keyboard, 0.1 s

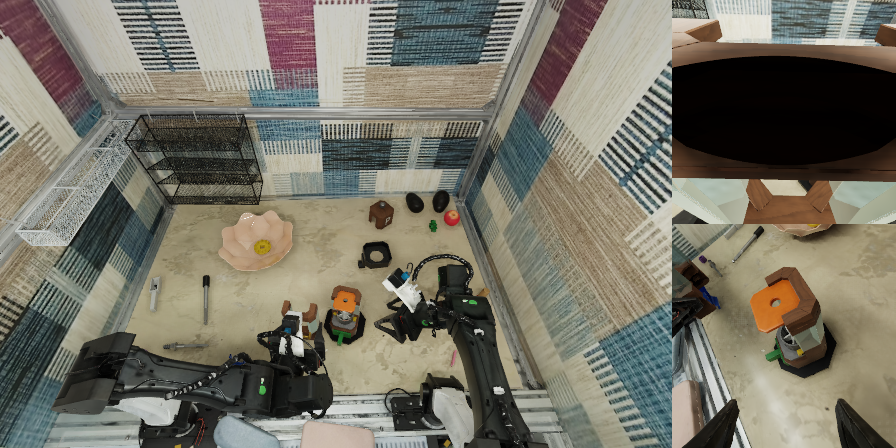R 113 726 316, -75 61 26, 54 33 77, 70. L -86 722 288, 15 28 95, 99 -4 -14, 76. Camera 893, -1 77 64, 100 1 0

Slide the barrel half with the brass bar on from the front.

L> d12 f15 w1 e1 x11
